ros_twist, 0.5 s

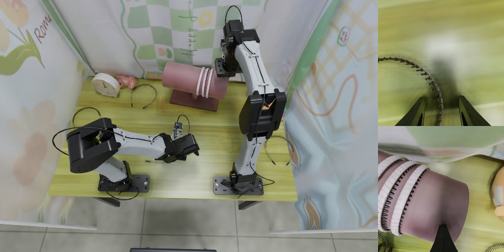R 405 -165 210, 26 6 -96, 16 -99 -1, 0. L 153 26 14, 45 -5 -89, -12 -99 0, 42. Camera -185 -21 885, 46 0 -89, 2 -100 2

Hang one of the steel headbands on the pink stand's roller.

right_twist: {linear: {x: 0.000, y: 0.000, z: 0.000}, angular: {x: 0.00, y: 0.00, z: 0.00}}
right_gripper: {position: 0.000}
left_twist: {linear: {x: 0.000, y: 0.000, z: 0.000}, angular: {x: 0.01, y: 0.01, z: 0.00}}
left_gripper: {position: 0.000}
